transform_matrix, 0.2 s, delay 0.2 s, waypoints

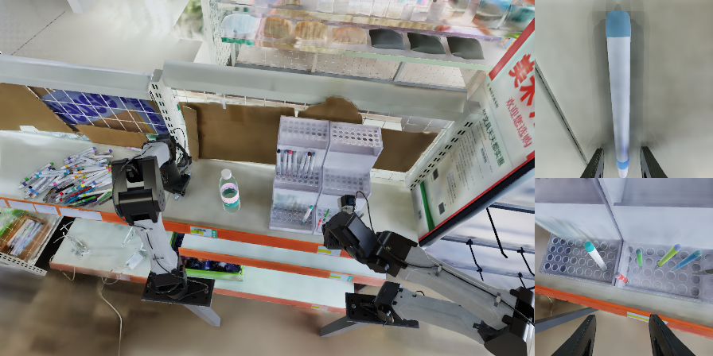R 185 -135 147, 61 23 -76, 14 -97 -19, 48. L 330 394 13, -4 0 -100, -21 -98 1, 33. Camera -157 44 926, 54 3 -84, 9 -100 2
right matrix: 0.784 0.139 0.605 0.185 -0.007 -0.972 0.233 -0.135 0.621 -0.187 -0.761 0.147; gripper: 0.048
left matrix: 0.977 -0.210 -0.037 0.330 -0.210 -0.978 -0.002 0.394 -0.036 0.010 -0.999 0.013; gripper: 0.033

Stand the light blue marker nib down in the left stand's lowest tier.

right matrix: 0.783 0.141 0.606 0.185 -0.006 -0.972 0.234 -0.135 0.623 -0.186 -0.760 0.147; gripper: 0.049
left matrix: 0.978 -0.209 -0.022 0.334 -0.209 -0.978 0.001 0.393 -0.021 0.004 -1.000 0.010; gripper: 0.028
